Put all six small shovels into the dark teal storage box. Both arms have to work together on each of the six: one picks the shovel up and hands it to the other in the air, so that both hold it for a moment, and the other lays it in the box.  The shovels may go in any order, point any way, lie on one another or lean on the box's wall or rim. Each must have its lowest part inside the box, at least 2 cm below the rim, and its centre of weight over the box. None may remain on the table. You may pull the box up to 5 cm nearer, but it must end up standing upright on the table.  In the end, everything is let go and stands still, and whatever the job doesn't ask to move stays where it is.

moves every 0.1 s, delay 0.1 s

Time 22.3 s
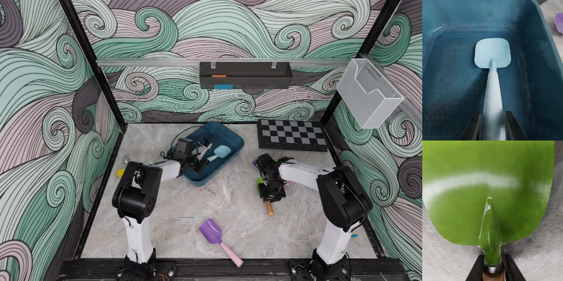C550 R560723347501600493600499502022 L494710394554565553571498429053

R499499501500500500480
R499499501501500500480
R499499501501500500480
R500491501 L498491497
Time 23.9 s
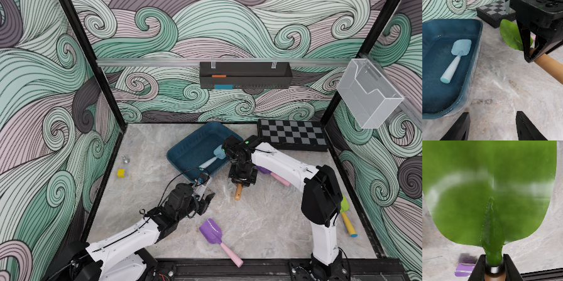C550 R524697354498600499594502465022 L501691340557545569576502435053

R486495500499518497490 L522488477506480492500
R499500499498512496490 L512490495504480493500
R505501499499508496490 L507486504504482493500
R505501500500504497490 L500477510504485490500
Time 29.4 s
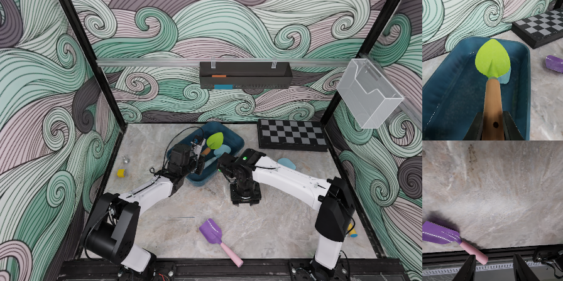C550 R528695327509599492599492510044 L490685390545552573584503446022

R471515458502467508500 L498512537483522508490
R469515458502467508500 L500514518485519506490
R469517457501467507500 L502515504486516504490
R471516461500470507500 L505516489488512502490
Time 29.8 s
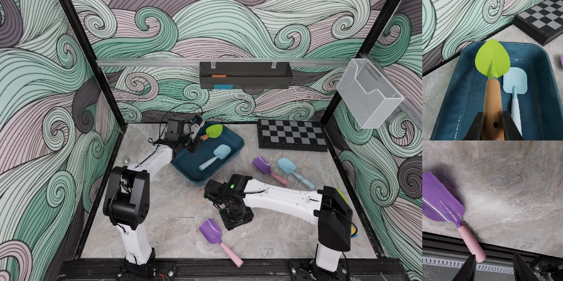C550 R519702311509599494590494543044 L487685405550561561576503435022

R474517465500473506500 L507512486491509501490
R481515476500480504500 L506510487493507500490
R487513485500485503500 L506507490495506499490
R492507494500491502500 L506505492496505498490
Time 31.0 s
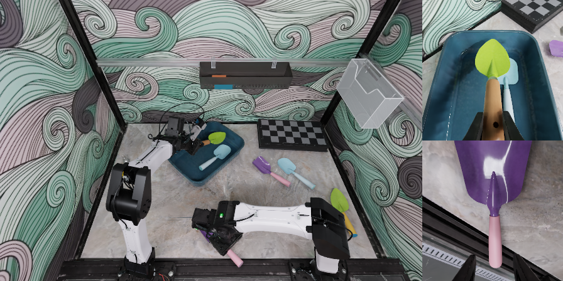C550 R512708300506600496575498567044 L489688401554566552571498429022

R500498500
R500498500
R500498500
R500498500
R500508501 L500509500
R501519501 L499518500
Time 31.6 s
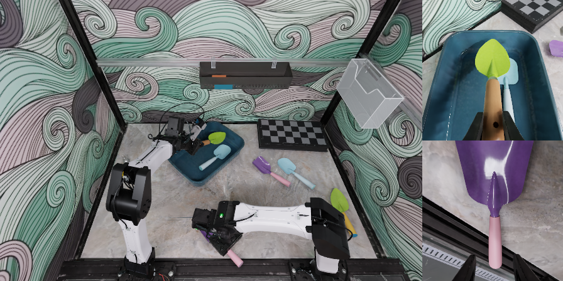C550 R512708300505600496574498567044 L489688402554566552571498429022

R500532501 L499534500
R498540501500499501500 L499549499
R494536502 L499550499
R493531502 L499543500
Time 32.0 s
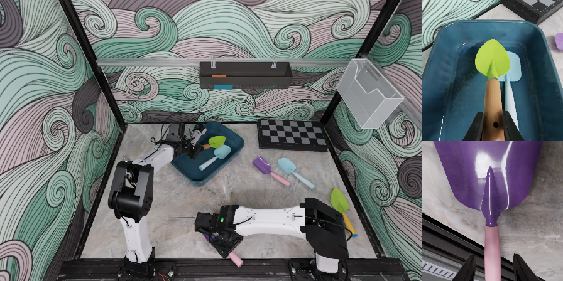C550 R514718300507600496574498567044 L488701401554568550571497429022

R493518502 L500525502503500499490
R494509502 L500515503504500499490
R496506501 L500508502
R498505500 L499507500
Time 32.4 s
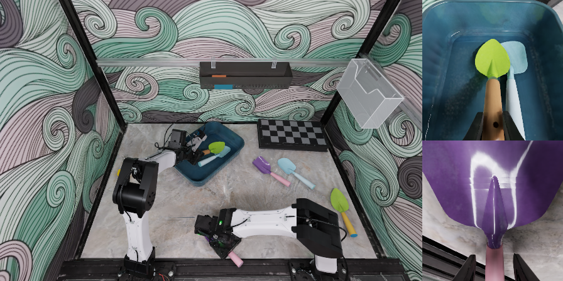C550 R512721300504600497574499568044 L489706402554566552571498429022

R500505500 L498508497
R500505500 L498509496
R501505500 L498510495
R501504500 L498510495
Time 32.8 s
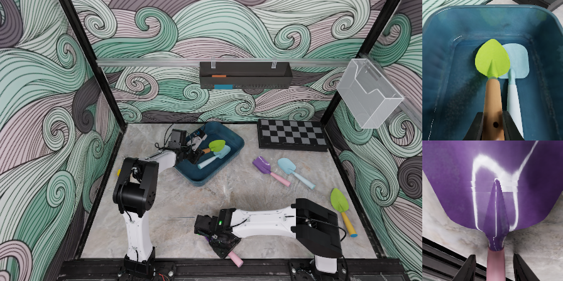C550 R512722300505600496574499568044 L489706403554565553571499429022

L498509495
L498506496
L499503498
L499501499
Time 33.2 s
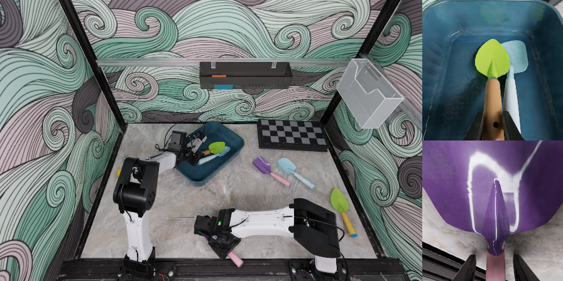C550 R512722300505600496574499568044 L489708402554565553570499429022

L499501499
hold
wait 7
R500500500500500500460 L499501499499500500533
R500500500500500500460 L500501499499500500533
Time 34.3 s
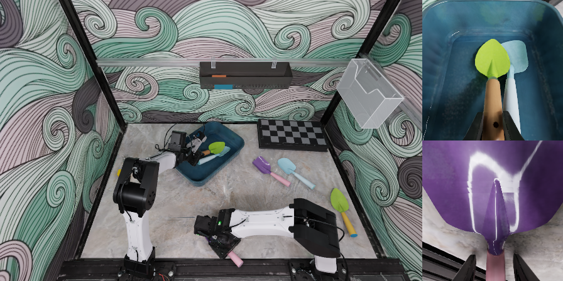C550 R512722300505600496574499568022 L489708402554565553571498429028

R500500500500500500479 L500501499499500500526
R500500500500500500482
R500500500500500500482
R500500500500500500482 L501498501
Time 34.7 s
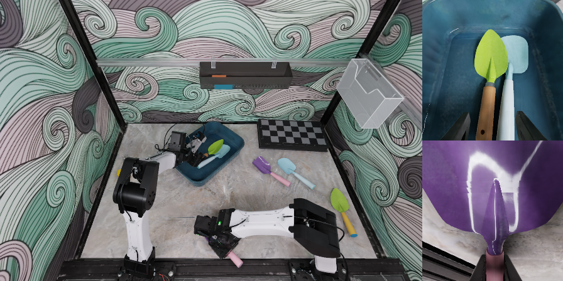C550 R512722300505600496574499568020 L488708401554566552571497429053

R500490500 L499491500
R500480500 L498483498
R501460502500501500490 L495467492
R500442505500503501490 L493449488504499499500
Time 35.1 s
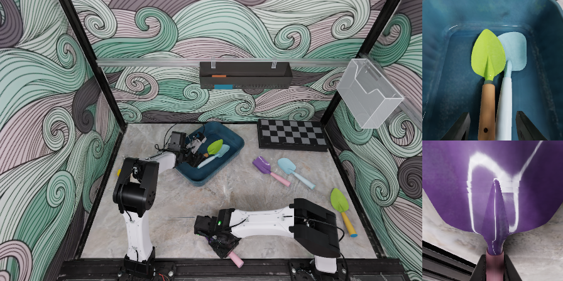C550 R513721300508600495574498568020 L488709399554569549571495429053

R507439520501512502490 L496442471508497497500
R519443535502521503490 L500446455511495495500
R531459546502529501490 L504466440510492493500
R534471549502533500490 L508477441511490492500
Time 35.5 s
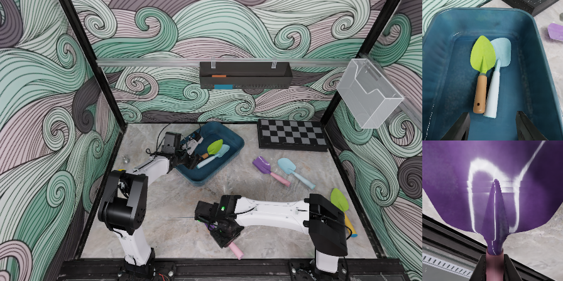C550 R516707309505600495583499555020 L486697385554564554572497431053

R531477548503534500490 L510479444513488491500
R529479548503534501490 L508474449516486491500
R528478550504534501490 L507469452517485490500
R527476552505534502490 L505468453518484489500
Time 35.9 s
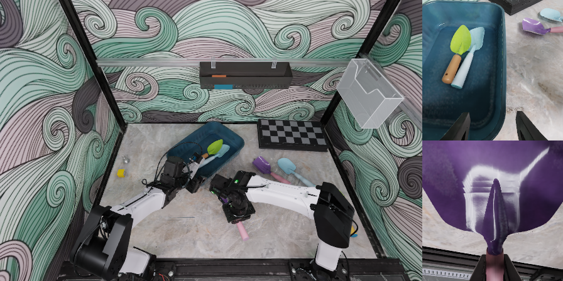C550 R526705324505600492597497523020 L490696361554558561576499435053

R519475551506534502490 L507471453516483489500
R513478549506534501490 L508475453514482489500
R497481545505535500490 L515479458511482490500
R485486543504535499490 L519482463509481491500
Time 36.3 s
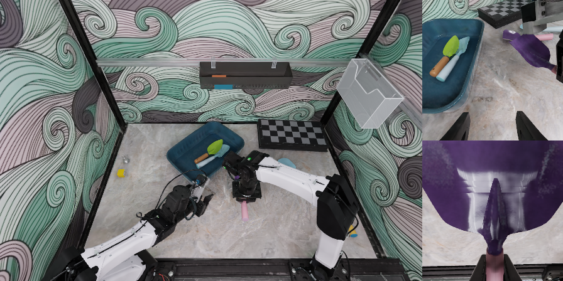C550 R530699341500600496599500489020 L498691340556545569577502436053

R477489537503534498490 L520486477506482493500
R475489531502532498490 L518488488505482493500
R484489522502526497490 L510485501505482493500
R492490514501520497490 L509476505505485490500
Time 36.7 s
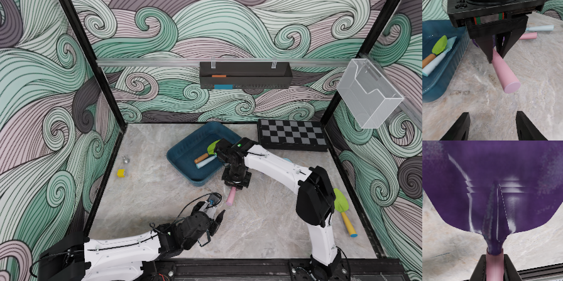C550 R520698352498600498592501461020 L507696329550547573580506441053

R501491505501513497490 L504470508506488488500
R504492502501509497490 L502472509505491489500
R504493501501506497490 L501478507504493491500
R503493502502504498490 L502480506504494492500
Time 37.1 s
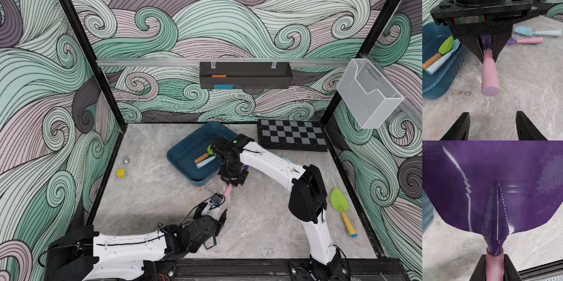C550 R519697353500600496588499453020 L507693330547543577584504446053

R502494503502503498490 L502480505503495492500
R502495503502502498490 L502480505503495493500
R502495503 L503483504503497494500
R502497502 L502487502502498495500
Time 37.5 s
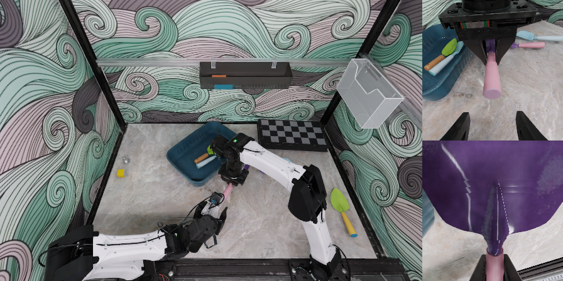C550 R520696353500600498587499451020 L508690332546540579586502449053

R502499501 L500493501501499497500
L500497500
hold
hold
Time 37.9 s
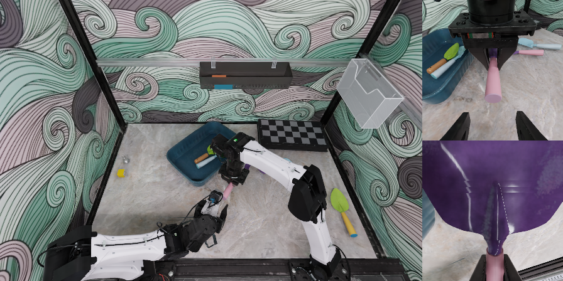C550 R520696353502600498587498450020 L508688332546537580587500450053

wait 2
L504503506
L508505513
L516509523
L520513531
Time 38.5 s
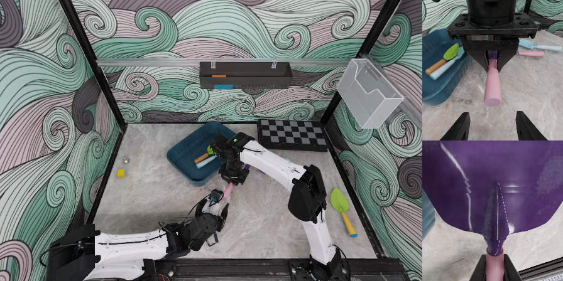C550 R520696354502600498587498450020 L509689335545538581587500451053

L521511529501504500500
L520507523501505499500
L515501512502505499500
L510498506502504499500
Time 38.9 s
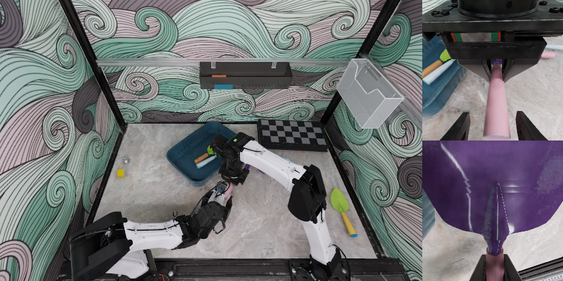C550 R520696354501600498587498450020 L514693343545539581588500452053

L505499502501504500500
L503502501500503501500
L501504501500502502460
L501504501500502502460
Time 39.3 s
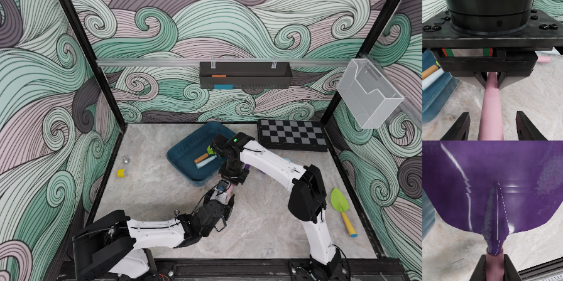C550 R520696354501600498587498450020 L515692344547537580587499450035

L501504501500502502466
L501504500500502502477
L501504500500501502477
L500504499499501502477
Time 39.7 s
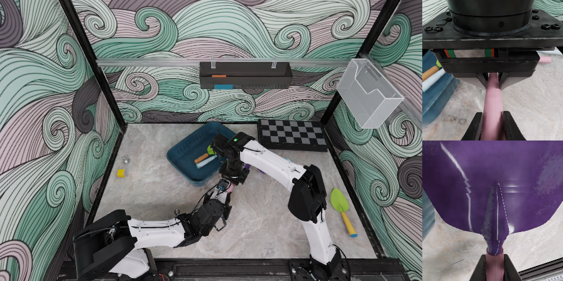C550 R521696354502600498587498450020 L515692344547536581587499450024

L500504498
L500504498
L500503498
L500503498
R499500499500500501526 L500503498
R499500499500500501526 L500503498
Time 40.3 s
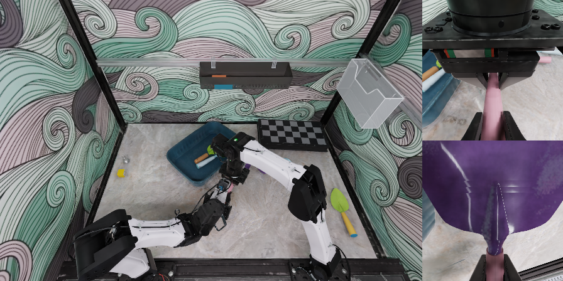C550 R521696354502600498587498450023 L515692344547537580586500450024

R499500499500500501521 L500503499
L500497501
L500493502502498496490
R502500499 L500492503502498496490
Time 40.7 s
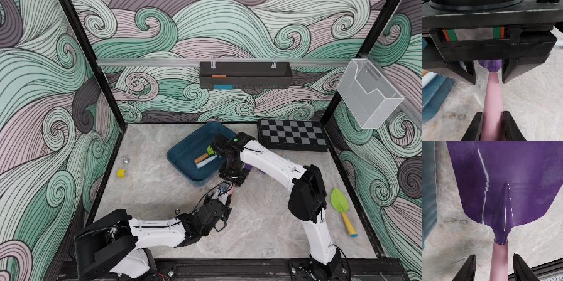C550 R520696354500600498587499450044 L515695343547541578585502447024

R503491501501500500500 L500493503502498496490
R504482502502500501500 L500493503502498496490
R510464506504497503500 L492493507502498497490
R515447510506493504500 L483494511
R529453514505484503500 L465494523
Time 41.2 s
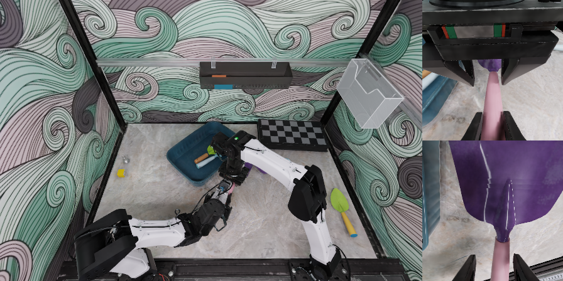C550 R520691355499600500588501452044 L515693345547538580586500449024

R542465515504476501500 L453494529499502500490
R550480512501469498500 L454496540496506503490
R550489511500465497500 L462501545493512506490
R547493511500462496500 L475506549490517509490
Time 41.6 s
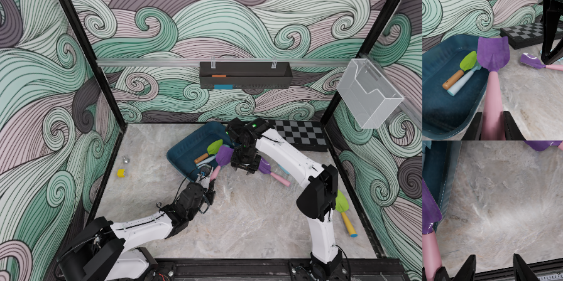C550 R533683362497600502596503472044 L495689362541538583590499457024

R545494511501461497500 L486505551488521509490
R545496512500460497500 L491506551487523509490
R546499513498460497500 L490508550486523509490
R546510514497460497500 L487510549485523509490
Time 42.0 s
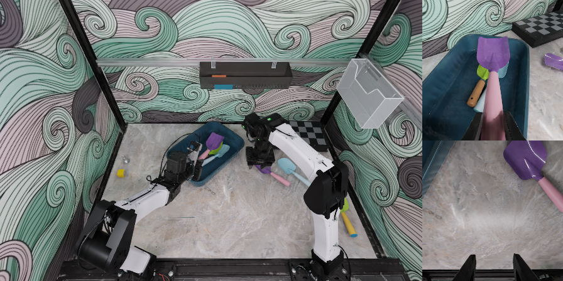C550 R547684367499600500600501505044 L486687385545548575585502448024

R547522514495460496500 L485511548484522509490
R547538515495460496500 L487512540484520507490
R546547519497459498500 L489513531484518506490
R541551521499462499500 L494516513485515504490
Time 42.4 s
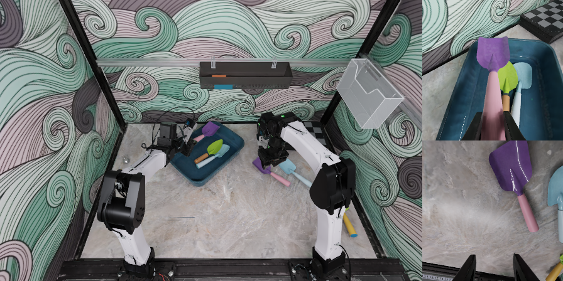C550 R562693371503600494592500539044 L479685407549558565578504437024

R537549523500464500500 L498516501487513503490
R525536521502472500500 L501516490489510501490
R517526517502478500500 L503513487491508499490
R508515511502485500500 L503511488493506498490
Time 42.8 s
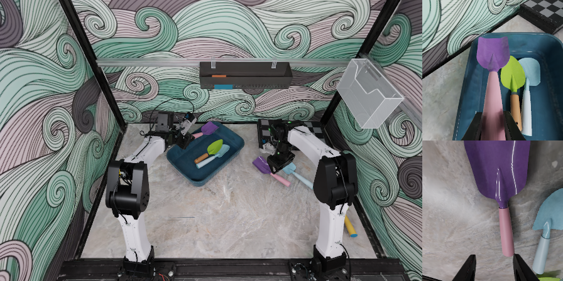C550 R572705376504600494579500562044 L478687410551564557573503432024

R504509506501491500500 L503508490494504498490
R503507502499495500500 L502507492495504498490
R504507500498497500500 L502506493495504497490
R504506499 L502505495496503498490
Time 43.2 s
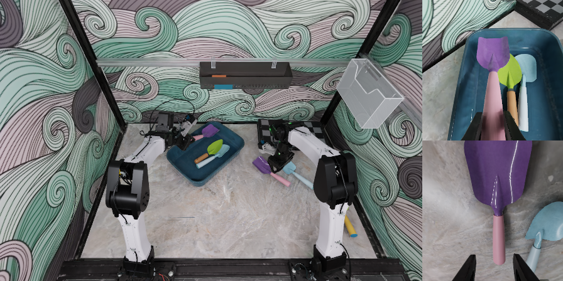C550 R572705377504600497574499567044 L478688408553566554572500430024

R504506499 L501503496498502498490
R503506499 L501501497
R502504499 L501500499
R501502499
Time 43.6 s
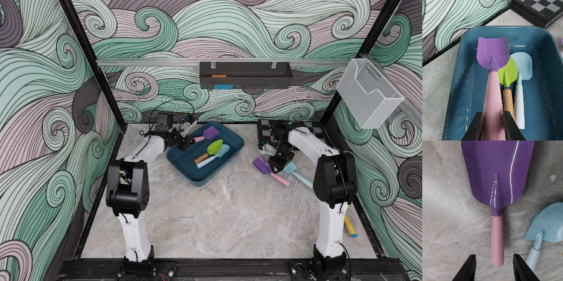C550 R573707377504600495573500568044 L479689407555566552570498429024

hold
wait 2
R502511501 L499509500
R503521502500499500500 L499518500
R503535503 L499534500500499500490
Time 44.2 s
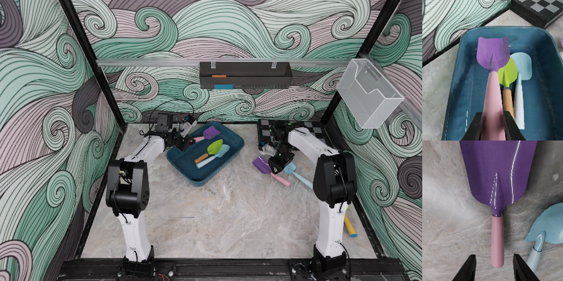C550 R574709377504600494573501568044 L479690407555565552570497429024

R502543505 L500546501
R500536506503499500500 L500547502
R499525509504499500500 L500541504
R498510511505499501500 L500525506503499500490
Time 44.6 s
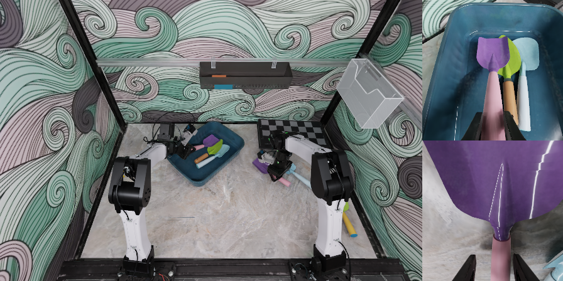C550 R575722375505599491573502569044 L478706405555568549570495429024

R498502510505499501500 L501514507504499500490
R498500506503499501500 L500508505503499500490
R499500503 L500508502
R499499502 L499509500
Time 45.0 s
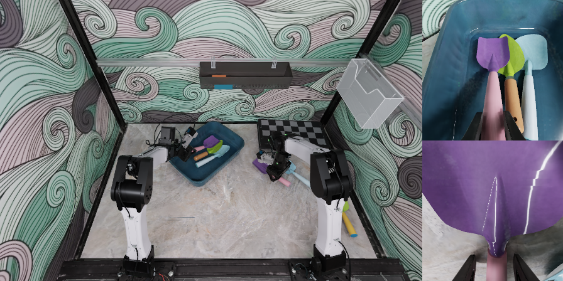C550 R574723377504600495572501569044 L479707407555565553570498429024

R499499502 L499509498
R500499501 L499509498
L499509498
L499508498
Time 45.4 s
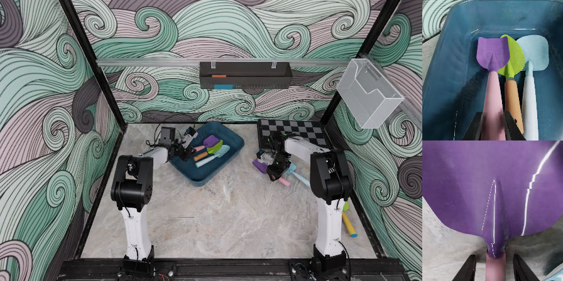C550 R574723378504600495572500570044 L479708407555564553570498429024

L499507498
L499504498
L499503499
L499503499
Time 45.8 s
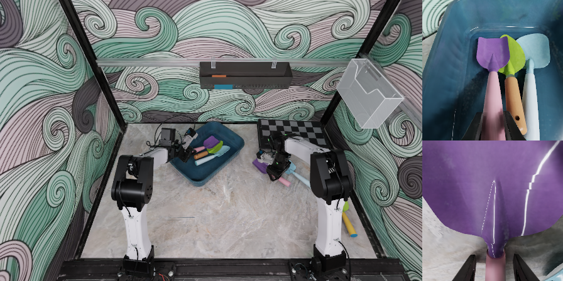C550 R574723378504600495572500570044 L479709407555565553570498429024

L500502499
L499502499
L499502499
L500502499
L500502499
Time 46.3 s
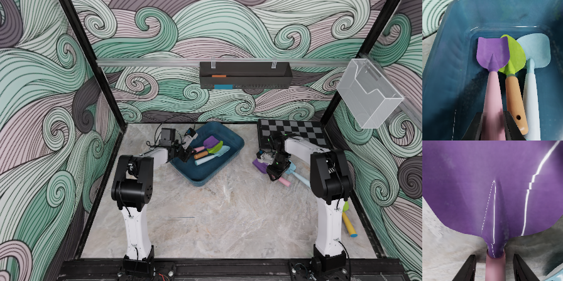C550 R574723378504600495572500570044 L479709407555565553570498429024

L500502499
L500502499
L500502499
L500502499
R500499500500501500460 L500502499499500500530
R500499500500501500460 L500502499499500500530
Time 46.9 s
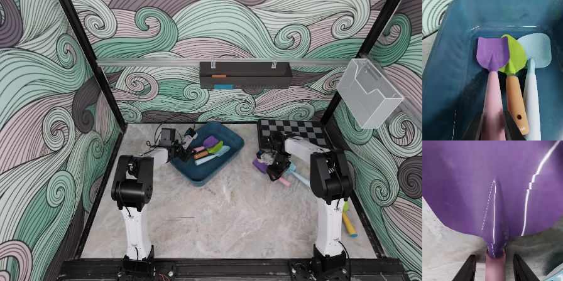C550 R575723378505600495572500570022 L478709407554565553571498429029

R499499500500500500479 L501501499499500500525
R499499500500500500481 L501498500
R499499500500500500481 L502495501
R499499500500500500481 L501495502
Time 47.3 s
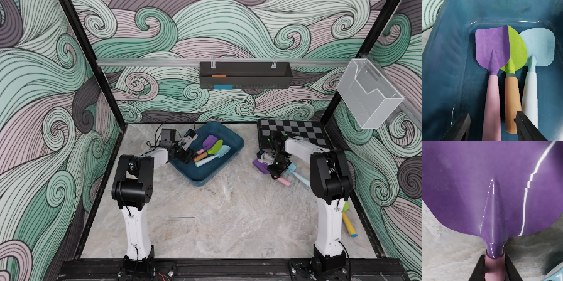C550 R575723378505600495572500570021 L478710407554567552571497430053

L502495502
R499488500 L500486500
R499478500 L498477498
R497459499500502500490 L496460490502500499500
R494440502502503500490 L495441484504499499500
